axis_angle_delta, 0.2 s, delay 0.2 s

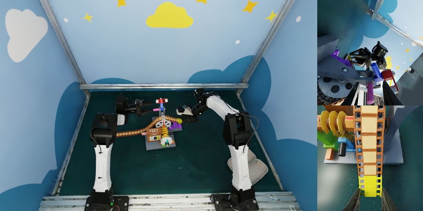R 435 -94 81, -8 65 -75, 99 14 2, 34. L 498 101 134, 12 -99 -1, 49 5 87, 36. Camera -112 78 906, 63 -3 -78, -2 -100 2

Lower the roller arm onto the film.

right position: 0.0 0.0 0.0; rotation: -1.00 -0.08 -0.03 0.1; gripper: 0.0
left position: 0.3 -0.4 0.7; rotation: -0.05 -0.99 0.12 3.2; gripper: 3.5
